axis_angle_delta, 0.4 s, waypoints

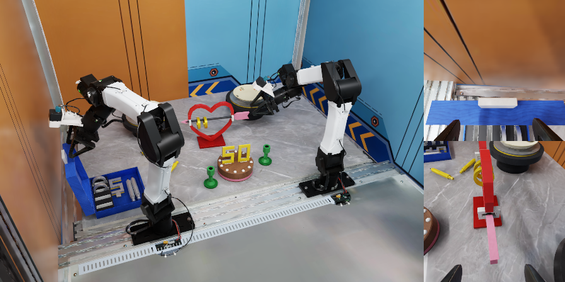R 355 -166 148, 25 83 -49, 96 -27 3, 60. L 197 525 243, -3 70 -71, 100 5 0, 72. Camera -760 404 920, 75 -26 -60, -33 -94 0

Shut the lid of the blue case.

right position: 0.0 0.0 0.6; rotation: -0.01 -1.00 -0.01 1.3; gripper: 6.0
left position: 0.0 0.0 0.0
